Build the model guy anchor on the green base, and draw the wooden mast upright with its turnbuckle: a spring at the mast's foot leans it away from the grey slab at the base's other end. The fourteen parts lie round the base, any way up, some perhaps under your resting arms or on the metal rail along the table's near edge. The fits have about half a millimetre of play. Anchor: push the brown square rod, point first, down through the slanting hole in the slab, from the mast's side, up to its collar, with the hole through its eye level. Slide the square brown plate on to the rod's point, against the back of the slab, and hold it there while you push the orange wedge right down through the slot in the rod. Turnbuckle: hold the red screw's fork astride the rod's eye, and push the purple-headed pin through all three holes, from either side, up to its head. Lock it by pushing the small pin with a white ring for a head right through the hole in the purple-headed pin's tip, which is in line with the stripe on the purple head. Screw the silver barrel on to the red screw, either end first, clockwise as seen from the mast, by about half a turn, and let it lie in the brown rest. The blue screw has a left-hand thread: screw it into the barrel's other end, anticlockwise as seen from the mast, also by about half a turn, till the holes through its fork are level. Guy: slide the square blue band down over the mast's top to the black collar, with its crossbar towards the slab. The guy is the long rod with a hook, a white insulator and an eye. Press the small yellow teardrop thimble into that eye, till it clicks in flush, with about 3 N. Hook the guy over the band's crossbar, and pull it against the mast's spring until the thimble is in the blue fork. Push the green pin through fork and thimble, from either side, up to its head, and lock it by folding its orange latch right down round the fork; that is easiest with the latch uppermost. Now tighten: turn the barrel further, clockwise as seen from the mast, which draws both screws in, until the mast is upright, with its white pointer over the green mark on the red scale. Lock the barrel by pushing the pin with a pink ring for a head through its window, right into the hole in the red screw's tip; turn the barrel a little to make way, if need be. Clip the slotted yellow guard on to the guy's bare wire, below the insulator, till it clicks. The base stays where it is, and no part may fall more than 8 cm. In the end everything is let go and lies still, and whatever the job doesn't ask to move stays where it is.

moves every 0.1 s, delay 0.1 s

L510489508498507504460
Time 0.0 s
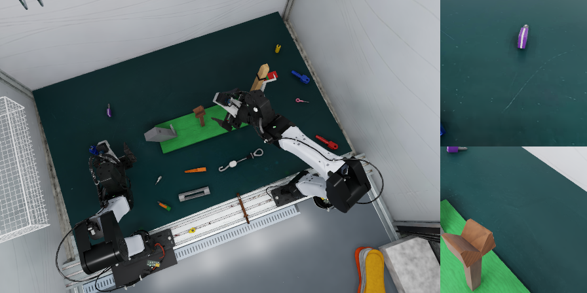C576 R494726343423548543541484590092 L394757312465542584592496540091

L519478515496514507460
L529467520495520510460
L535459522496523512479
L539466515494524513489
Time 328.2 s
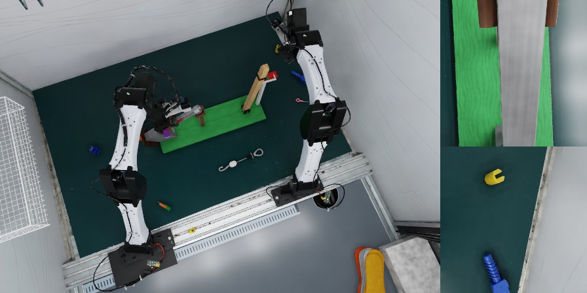C576 R566734404517587546575459551050 L457739334544589505531490405028

R528544484480495491500 L500502499
R526543481479494491500
R525542479479494492500
R523542478479494493500
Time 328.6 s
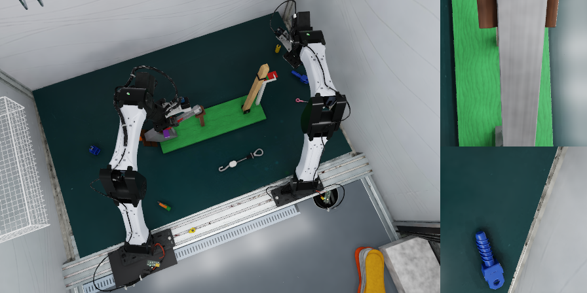C576 R574744401522591534569461560050 L457739334545589505531490405028

R518535481482495495500 L500502499
R515532481483496496500
R513530480484496496500
R512529481484497496500
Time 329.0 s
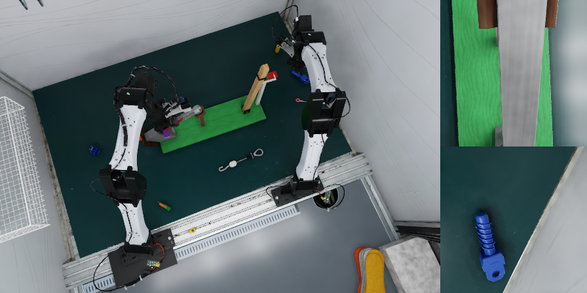C576 R578750399526593525564464568050 L457739334545589505531490405028

R512527481485497497500
R511526481486498497500
R510522483488498498500
R509521483488499498500
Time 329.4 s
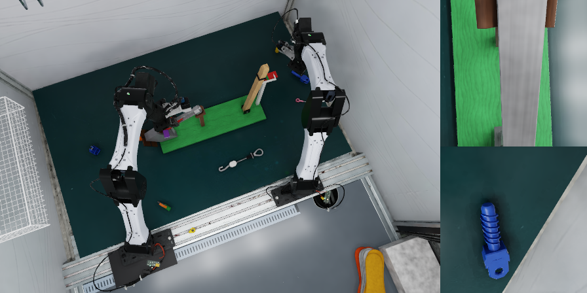C576 R580754397528594520561467572050 L457740334545589505530490405028

R509523483488499498500
R510525482487499498500
R509524483487499498500
R508522483488500499500
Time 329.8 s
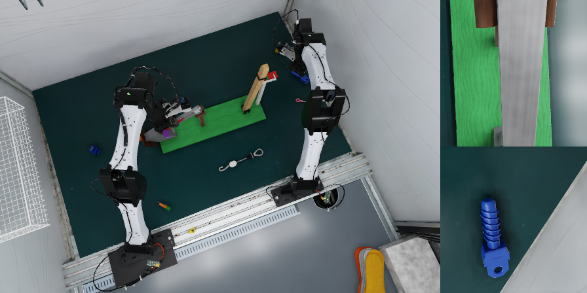C576 R581755396529594518559468574050 L457740334545589505530490405028

R507520484489500499500
R506516486491500500500
R505516486491500500500
R505516486491500500500
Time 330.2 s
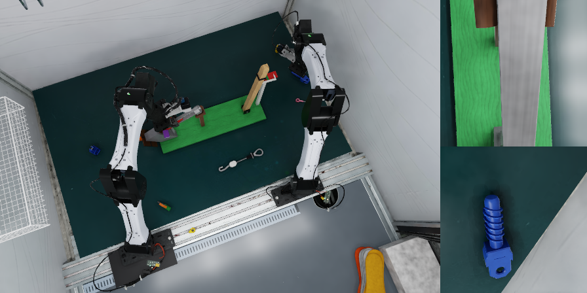C576 R582756396529594516559469575050 L457740334545589505530490405028

R505516486491501500500
R505516486491501500500
R505516486491501500500
R505516486491501500500
R505516486491501500500
R505516486491501500500
R504514488492501500500
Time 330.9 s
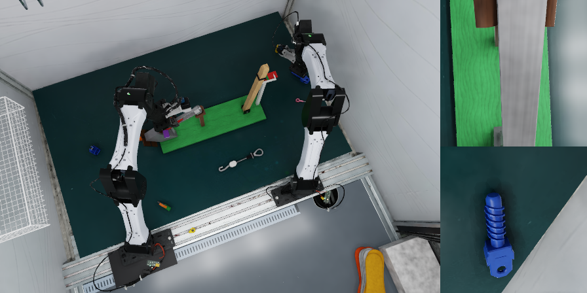C576 R582757395529594515559470575050 L457740334545589505530490405028

R502509491495500500500
R500504495
R499501497
hold
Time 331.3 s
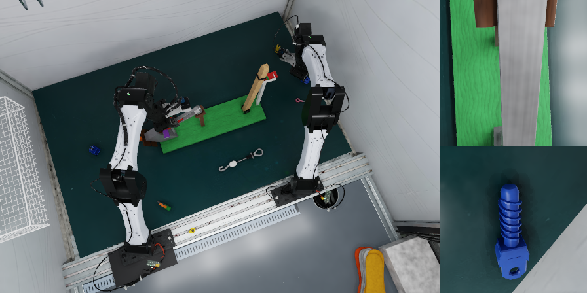C576 R583761393530595509559474576050 L457740334545589505530490405028

hold
R499498500
R499498500
R499498500
R499498500
R500498500
R499498500
R499498500
R499498500
R499498500
R500498500
R499498500
R499497500
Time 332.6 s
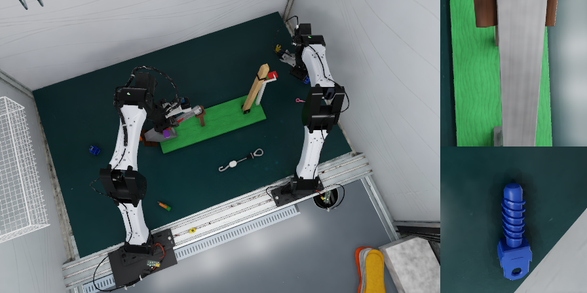C576 R583761392530595509559475577050 L457740334545589505530490405028

R500497501
R500497501
R501502502501500500489
R502506502501500500489
R503509503501500500495
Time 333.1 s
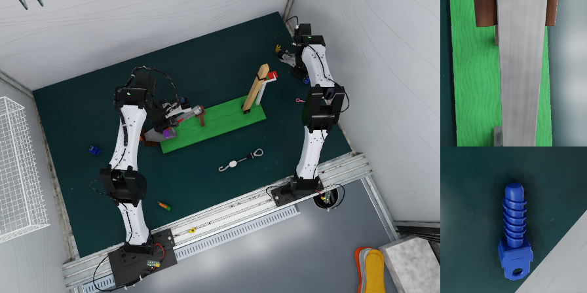C576 R583762392530595508559475577042 L457740334545589505530490405028

R503507504
R503506505
R503508505
R503511504
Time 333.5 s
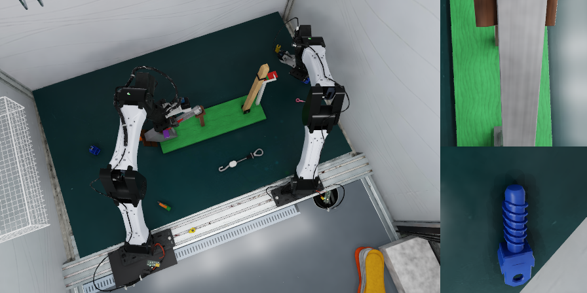C576 R584763392530595509559475577039 L457740334545589505530490405028

R504512504
R504511504500499500500
R503509503
R501507503
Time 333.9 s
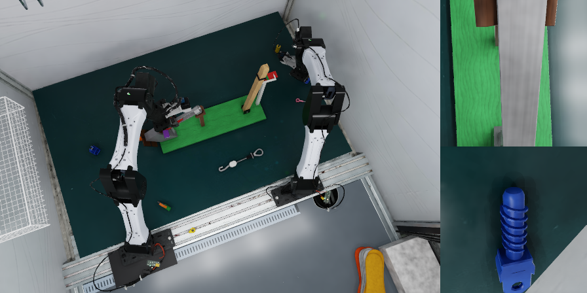C576 R585765392530595509559475577039 L457740334545589505530490405028

R500505503
R500504503
R500504503
R500504502
R500504502
R500504502
R500504502
R500504502
R500504502
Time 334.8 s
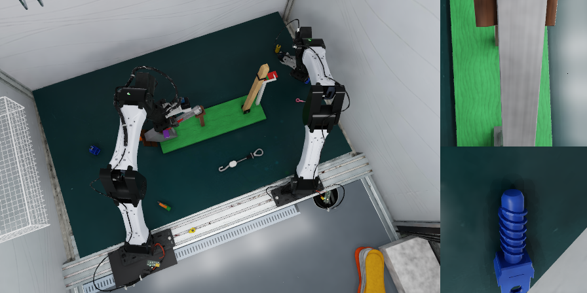C576 R585766393530595509558474577039 L457740334545589505530490405028

R500503501
R500502501
hold
hold
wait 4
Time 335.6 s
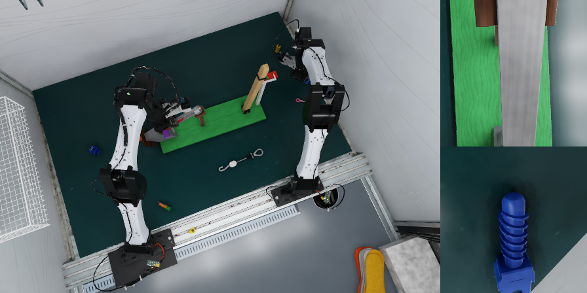C576 R585767393530595509558475577039 L457740334545589505530490405028

hold
hold
R501503501
R502507502
R502507501
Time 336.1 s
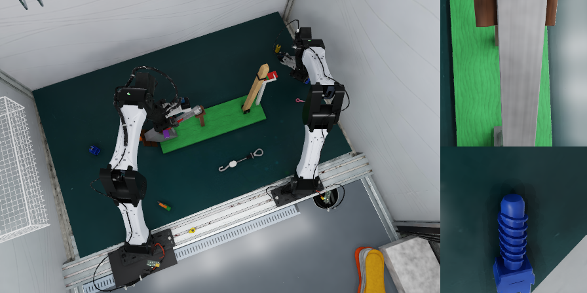C576 R585767393530595509558474577039 L457740334545589505530490405028

R502509500
R502510499
R502509499
R502510499
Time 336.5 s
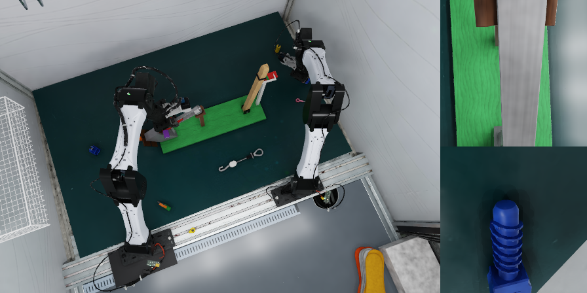C576 R586769394530595510558474577039 L457740334545589505530490405028

R502510499
R502510500
R501507499
R500505499
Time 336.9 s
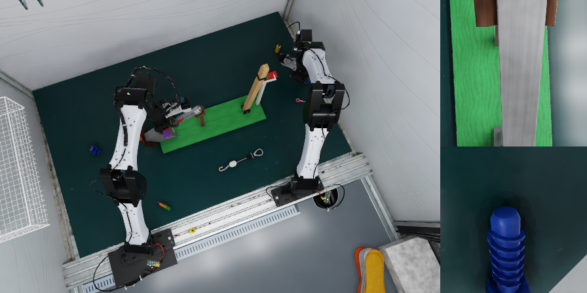C576 R587771394530595509558474577039 L457740334545589505530490405028

R499503498
R499502498
R499502498
R499502497
R499502497
R499502497
R499502498
R499502498
R499501498
R499501498
R499501498
R499501498
R499501498
hold
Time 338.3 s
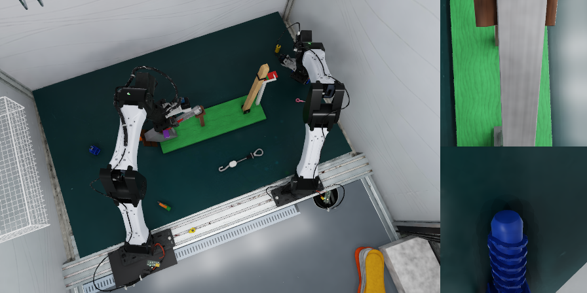C576 R587772394530595509558474577039 L457740334545589505530490405028

hold
hold
hold
R500499500500500500461
R500499500500500500461
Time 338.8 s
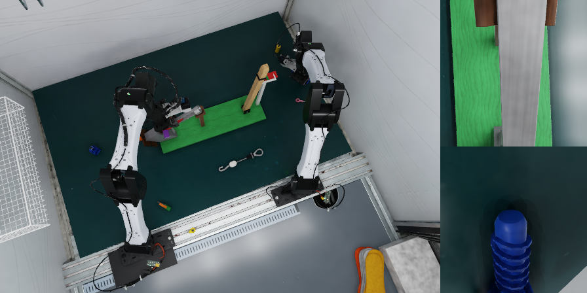C576 R587772394530595509558475577034 L457740334545589505530490405028

R500499500500500500473
R500499500500500500473
R500499500500500500473
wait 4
R500485500
R500471500
R489471497
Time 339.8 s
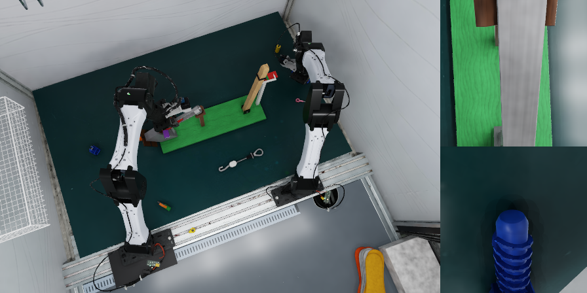C576 R587772393530595508558475577028 L457740334545589505530490405028

R477475494
R474465498507497501490
R470447507515493502490
R472426516522490503490
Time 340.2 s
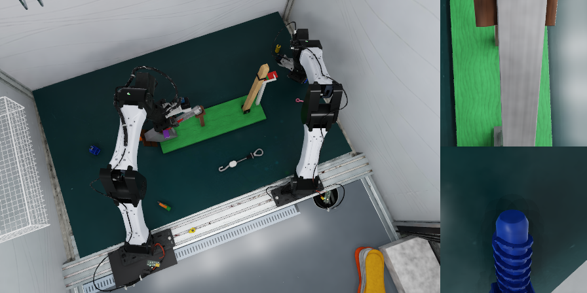C576 R582768392529595508556476579028 L457740334545589505530490405028

R475414521527488503490
R474413520528486502490
R471418516526484501490
R469422510525483499490
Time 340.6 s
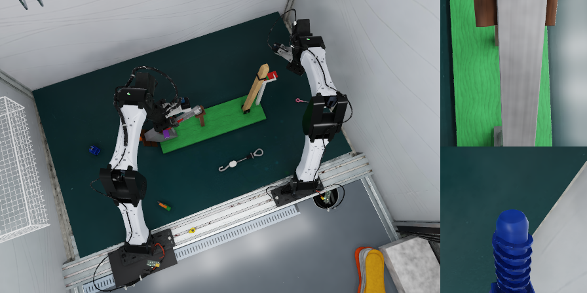C576 R575746396526592531548460578028 L457740334545589505530490405028

R468422507525483498490
R469420501525483496490
R469416498526483496490
R470416493527483494490
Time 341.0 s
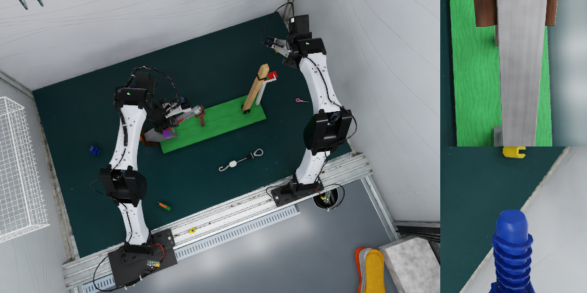C576 R566727396520583552534444576028 L457740334545589505530490405028

R470417489527484493490
R471419484527485492490
R471420481527486491490
R473423476528487490490
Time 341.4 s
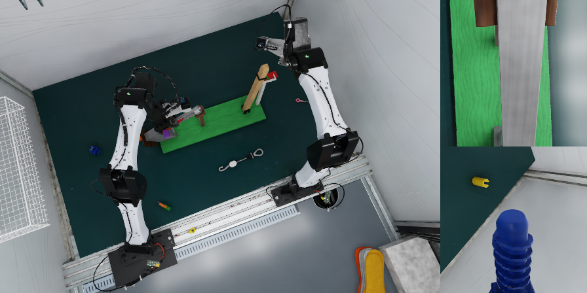C576 R555706391513569571516428568028 L457740334545589505530490405028

R474425473528488490490
R474429469529489489490
R474431467529490489490
R474442467528492490490
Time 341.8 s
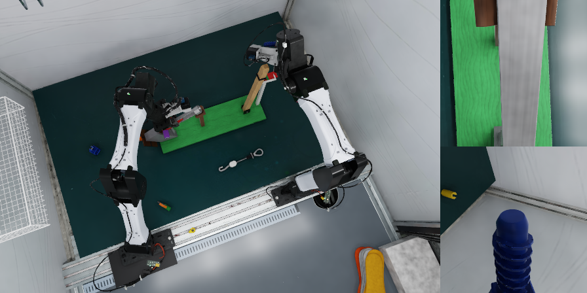C576 R545690381507552585497415553028 L457740334545589505530490405028

R476450469526494491490
R481457473524497493490
R480468476522498494490
R478477477520499495490
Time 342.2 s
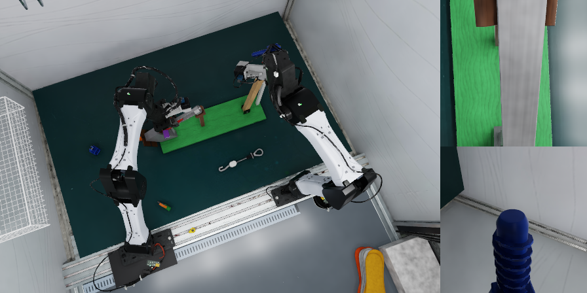C576 R535683370501537593480409536028 L457740334545589505530490405028

R475483476519499496490
R476488479518500498490
R478493482516501499490
R479500483514501500490
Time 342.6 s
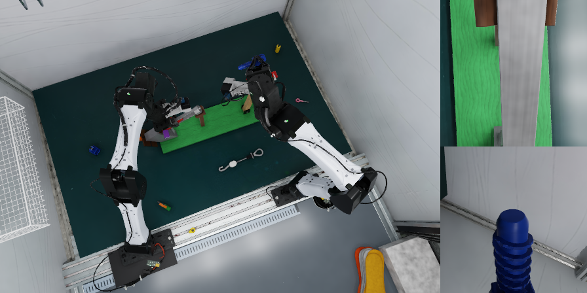C576 R524687363498527596467409525028 L457740334545589505530490405028

R488491489512502503490
R489492490511502504490
R487496490511503505490
R480508487509501503490
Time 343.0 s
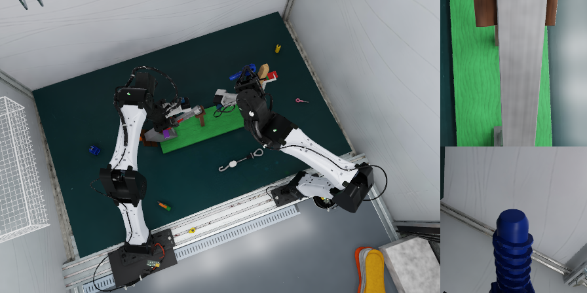C576 R518693359497522598461410519028 L457740334545589505530490405028

R485504491507501503490
R487506492507502504490
R487507491507502505490
R483516487507501504490
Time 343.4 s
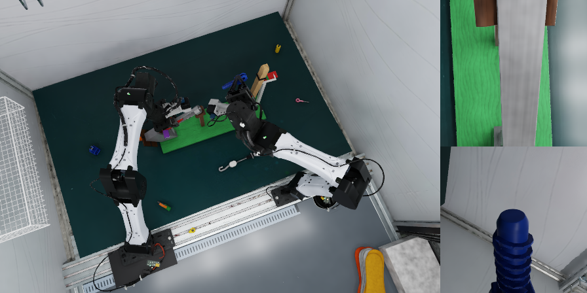C576 R512701355496520598457411517028 L457740334545589505530490405028

R487510491506501504490
R489510491506502504490
R490509489506502505490
R487515487505501505490
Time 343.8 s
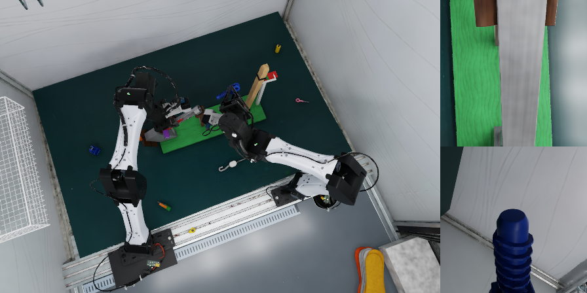C576 R507710351495520598453413515028 L457740334545589505530490405028

R490512490505501504490
R491507493505502505490
R491501495505502507490
R490500496505502507490
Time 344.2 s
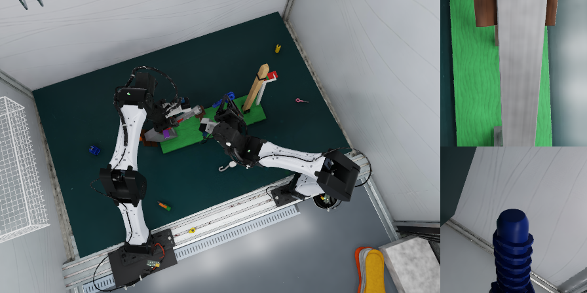C576 R503719348494520598449415514028 L457740334545589505530490405028

R492500496504502506490
R495497497504502506490
R495493500504502507490
R494490502504502508490
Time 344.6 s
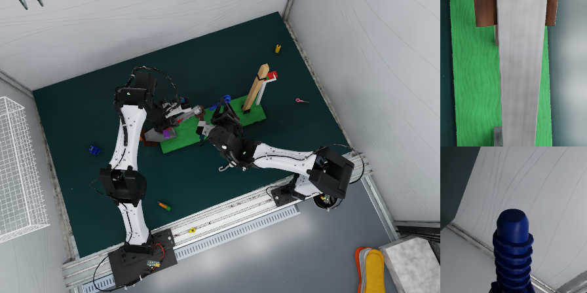C576 R500722347493519598448416513028 L457740334545589505530490405028

R492490503504502507490
R491488503504502507490
R490484504504502508490
R490480504504502508490
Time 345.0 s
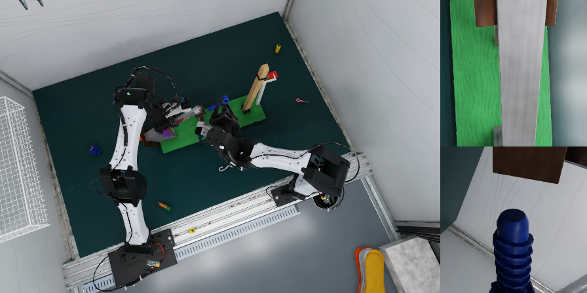C576 R499725347494519598447416513028 L457740334545589505530490405028

R492479503504502509490
R495481502504502508490
R497484501504502508490
R497484501504502507490
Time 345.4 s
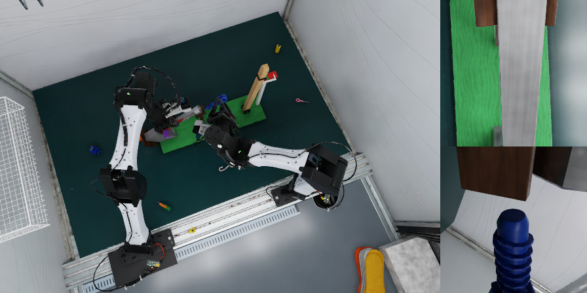C576 R497724348494519598448416513028 L457740334545589505530490405028

R497484501504502507490
R497484501504502507490
R497484501504502507490
R497484501504502508490
R497485501503501507490
R498488500502501505490
R498492500502501504490
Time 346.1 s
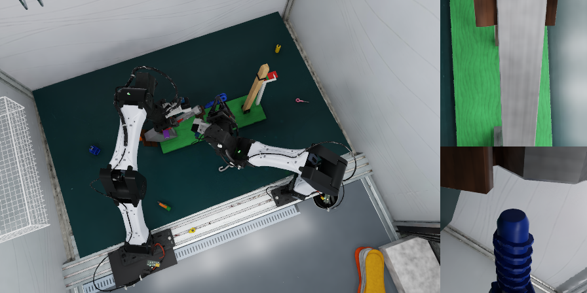C576 R497722348494517598451414512028 L457740334545589505530490405028

R499493500501501504490
R498494499501500503490
R498494499501500503490
R498494499501500503490
R498494499501500503490
R499494499501500503490
R499494500501500503490
R499494500501500503490
R499494500501500503490
R499495500501500503490
R499495500501500503490
R499495500
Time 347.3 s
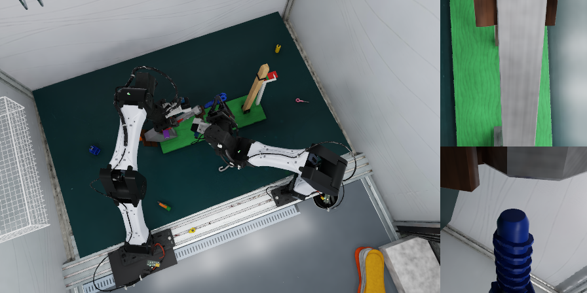C576 R496721348494516599452413511028 L457740334545589505530490405028

R499496500
R499496500
R499496500
R499496500
R500496500
R500497500
R500497500
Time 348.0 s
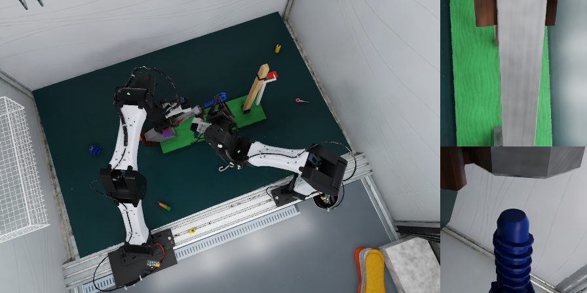C576 R496720348494516599452413511028 L457740334545589505530490405028

R500498499
R498498498498501500490
R496499498496502500490
R494502497496502499490
R495509497496501498490
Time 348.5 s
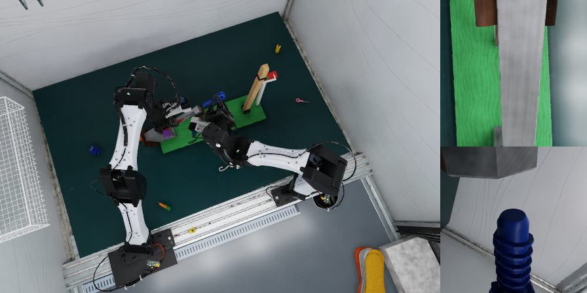C576 R495718348494516599455412512028 L457740334545589505530490405028

R497516496497501496490
R497516496497501496490
R498510497498501497490
R500506499
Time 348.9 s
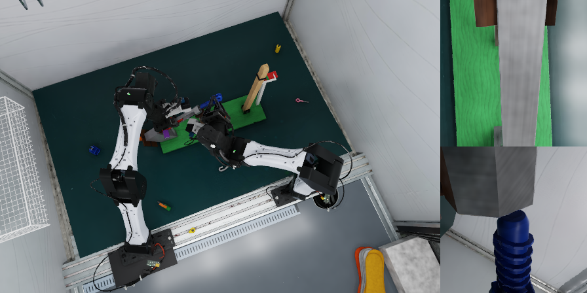C576 R493720347494518598454412514028 L457740334545589505530490405028

R502504500
R502505500
R502505500
R502505500
R502505500
R502505500
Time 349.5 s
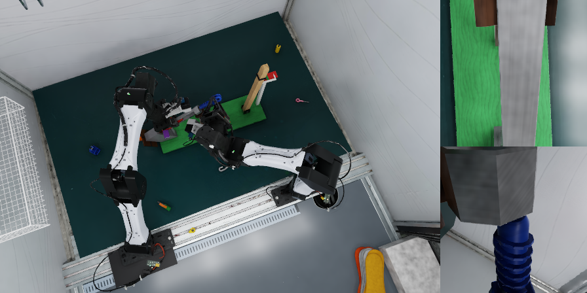C576 R492720347495518598454412514028 L457740334545589505530490405028

R502504500
R501503500
hold
hold
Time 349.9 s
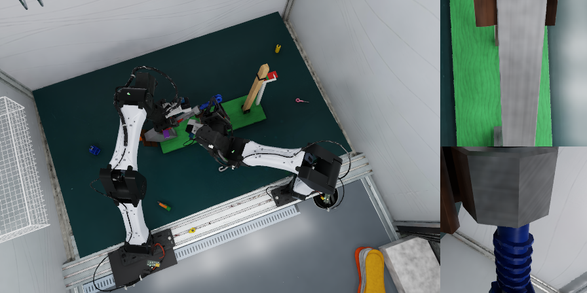C576 R493721347495519598453413515028 L457740334545589505530490405028

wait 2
R499501500
R498502500
R498502500
hold
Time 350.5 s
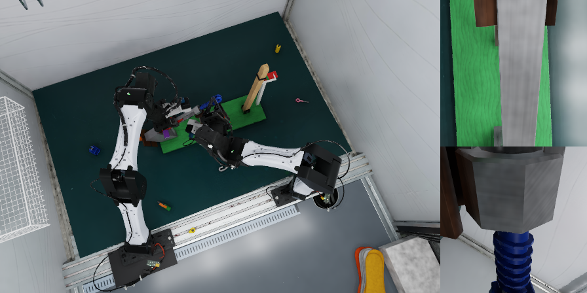C576 R492722347496519598452413515028 L457740334545589505530490405028

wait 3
R498500499
R497501498
R496502498
R495502499
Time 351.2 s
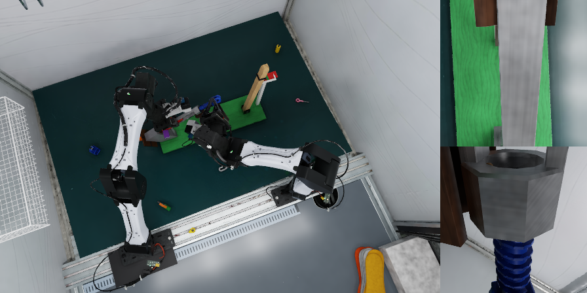C576 R492722347495519598452413515028 L457740334545589505530490405028

R495502499
R495502499
R496502498
R496502498
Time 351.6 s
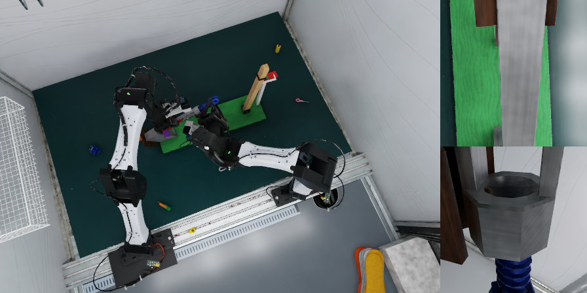C576 R490723346495519598452413515027 L457740334545589505530490405028

R498502499
hold
hold
hold
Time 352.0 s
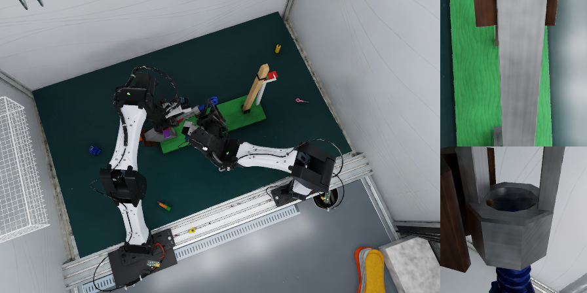C576 R489723346496519598452413515027 L457740334545589505530490405028

hold
R497502499
R495503498
R493504498
R492504497
R492504497
R493504497
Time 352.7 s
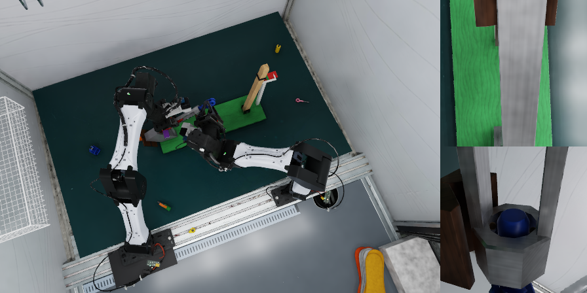C576 R487724345496519598452413515027 L457740334545589505530490405028

R495502498
R495502498
R495503499
R495503499
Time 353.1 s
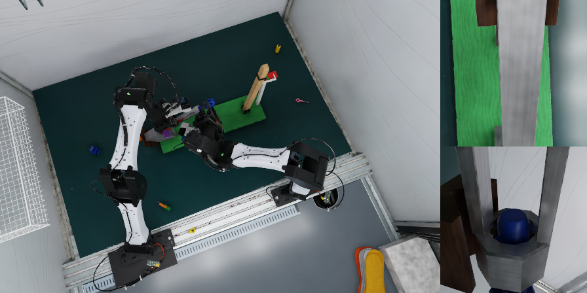C576 R486724345498518598452413515027 L457740334544589505531490405028

R495502499
R495503499
R495503499
R495503499
R495503499
R495503499
R495503499
R495502499
R496502499
R496502499
R496502499
R496502499
R496502499
R496502499
R496502499
R496502499
R498502500505495502490
R499502501511492504490
R499502501516489507490
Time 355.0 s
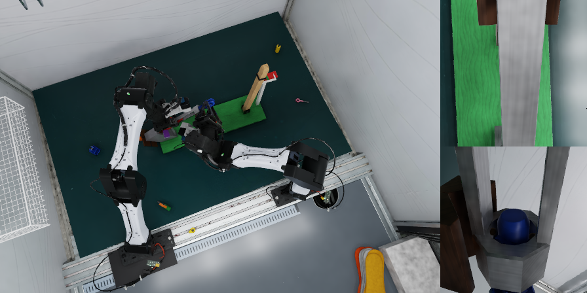C576 R486725345497516599454412513027 L457740334545589505531490405028

R498500501518487506490
R497498502514489503490
R497497502509492500490
R497498501504494497490
